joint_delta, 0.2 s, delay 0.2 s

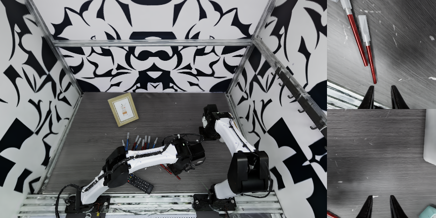R joints 4 86 66 -61 2 3, 291 -292 113, 15 -2 -99, 0 -100 2, 24. L joints -73 132 119 -73 -4 -111, 146 -132 69, 8 -1 -100, 62 -79 6, 27. Camera -121 -45 885, 63 -2 -78, -2 -100 1

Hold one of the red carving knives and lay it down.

R494528545417488497499 L487545532485542455499
